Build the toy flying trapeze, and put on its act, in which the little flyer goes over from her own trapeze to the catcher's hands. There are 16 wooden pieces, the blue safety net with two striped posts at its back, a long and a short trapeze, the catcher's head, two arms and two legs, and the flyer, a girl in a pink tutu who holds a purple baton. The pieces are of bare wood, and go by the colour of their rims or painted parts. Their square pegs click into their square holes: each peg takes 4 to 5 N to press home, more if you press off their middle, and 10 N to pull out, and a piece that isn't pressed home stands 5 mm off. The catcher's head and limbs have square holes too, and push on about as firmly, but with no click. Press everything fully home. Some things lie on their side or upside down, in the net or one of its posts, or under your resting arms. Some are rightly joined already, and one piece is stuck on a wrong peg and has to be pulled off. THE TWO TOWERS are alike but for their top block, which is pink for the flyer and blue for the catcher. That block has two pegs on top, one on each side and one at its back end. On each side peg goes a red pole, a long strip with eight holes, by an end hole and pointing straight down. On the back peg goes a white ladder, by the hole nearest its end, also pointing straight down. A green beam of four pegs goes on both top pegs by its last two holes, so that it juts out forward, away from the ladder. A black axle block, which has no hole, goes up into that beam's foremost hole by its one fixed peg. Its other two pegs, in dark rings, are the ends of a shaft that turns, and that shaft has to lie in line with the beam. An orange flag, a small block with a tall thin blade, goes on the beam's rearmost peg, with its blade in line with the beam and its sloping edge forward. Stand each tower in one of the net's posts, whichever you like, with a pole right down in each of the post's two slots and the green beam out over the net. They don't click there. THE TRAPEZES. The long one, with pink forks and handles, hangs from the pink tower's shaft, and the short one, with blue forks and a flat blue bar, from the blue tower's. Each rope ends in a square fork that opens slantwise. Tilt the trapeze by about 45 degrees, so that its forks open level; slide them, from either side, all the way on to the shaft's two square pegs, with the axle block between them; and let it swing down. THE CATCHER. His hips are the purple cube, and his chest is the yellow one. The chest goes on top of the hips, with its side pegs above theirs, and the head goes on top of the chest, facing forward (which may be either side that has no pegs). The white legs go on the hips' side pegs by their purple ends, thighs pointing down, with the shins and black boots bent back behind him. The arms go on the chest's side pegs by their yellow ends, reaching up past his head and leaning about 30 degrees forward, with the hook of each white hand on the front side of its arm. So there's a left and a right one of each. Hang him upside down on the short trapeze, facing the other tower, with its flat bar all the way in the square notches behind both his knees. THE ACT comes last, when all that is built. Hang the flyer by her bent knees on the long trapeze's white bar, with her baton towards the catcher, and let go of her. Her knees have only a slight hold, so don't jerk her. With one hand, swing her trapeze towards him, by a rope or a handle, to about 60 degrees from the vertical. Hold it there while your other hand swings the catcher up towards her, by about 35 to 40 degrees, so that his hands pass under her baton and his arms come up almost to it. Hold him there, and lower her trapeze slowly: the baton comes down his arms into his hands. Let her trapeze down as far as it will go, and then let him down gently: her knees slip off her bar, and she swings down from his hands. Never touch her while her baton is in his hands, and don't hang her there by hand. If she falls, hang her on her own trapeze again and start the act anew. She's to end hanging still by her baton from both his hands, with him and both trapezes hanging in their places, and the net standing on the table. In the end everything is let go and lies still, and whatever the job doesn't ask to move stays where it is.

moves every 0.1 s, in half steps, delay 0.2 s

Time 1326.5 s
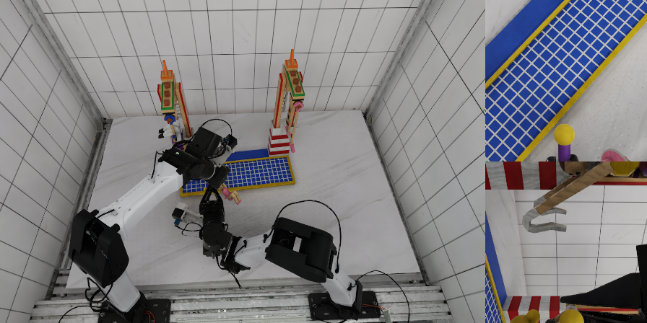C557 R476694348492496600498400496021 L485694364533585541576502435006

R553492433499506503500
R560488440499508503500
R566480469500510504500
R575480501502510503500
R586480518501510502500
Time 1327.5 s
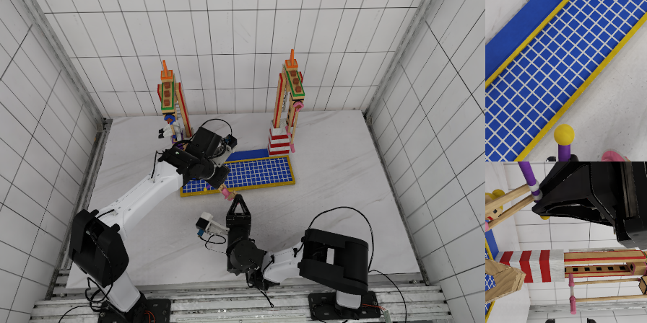C557 R502686342504495600502400494021 L484694364532586540576502435006

R574492525504500502500 L480540463479512522494
R576494521504500502500 L481544453474516523494
R576498517503500501500 L478546445472518524494
R571504513503500501500 L481544441471518522494
R568506508503500501500 L489544425464518517494
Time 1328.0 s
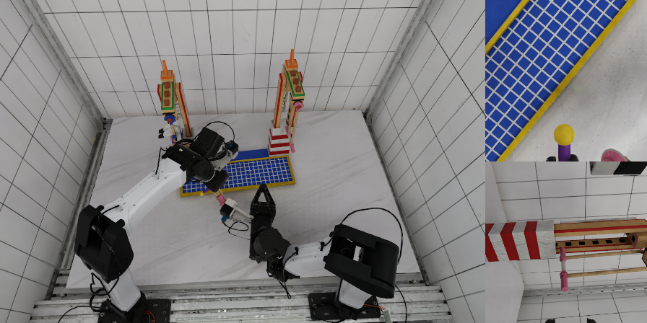C557 R520683347510492599504400492021 L481700358524593527571502430006

R566510504502500499500 L498544412454516514494
R542510500 L500532427463512509494
R527510498 L517524443467496496494
R515512498500494500500 L529518456473480486494
R511516498 L543512478479468478494
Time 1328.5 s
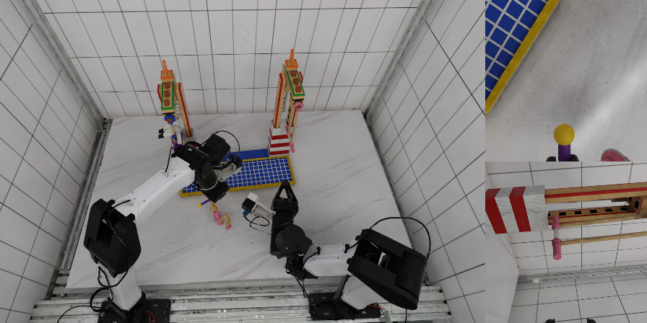C557 R532682348513491599505401490021 L482706348520598508568492427006

R506514499 L549512496483460473494
R499514498 L547510516489454471494
R498514497 L543512528491452470494
R499514498 L540508539495452468494
R499512498 L538504547496452467494
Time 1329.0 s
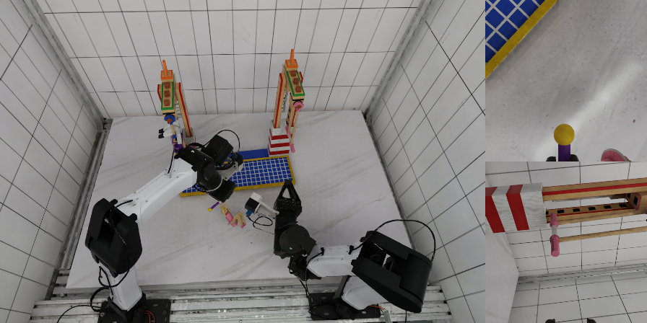C557 R533682348512491599505401490021 L491705351534593511580477445006

R499510498 L535500554497452464494
R499510498 L529496562499452463494
R499510498 L521494569499452463494
R499510498 L519494573499452463494
R499510498 L517490574500454462494
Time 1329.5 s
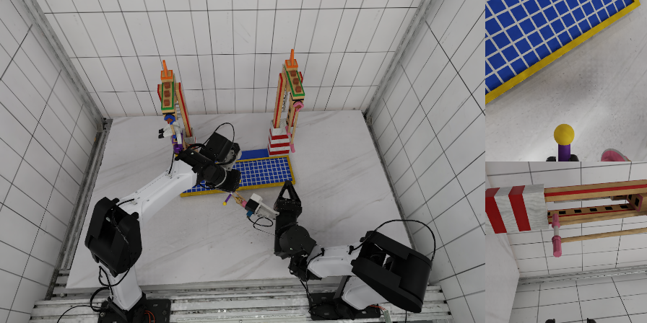C557 R533683348512491599505401490021 L497703361548585524586461468006

R499510498 L515488575501454460494
R499510498 L510484578501456460494
R499510498 L508482582503456458494
R500508500 L503478585503456458494
R498506501 L500476584503458456494
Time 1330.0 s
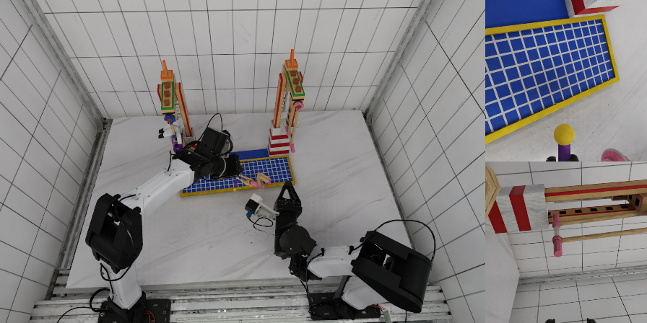C557 R533683348511491599505401490021 L499699375556572540581442490006

R498504501 L500476584504460457494
L500476580504464460494
L500484561503472470494
L508484551504478476494
L515480547506482480494
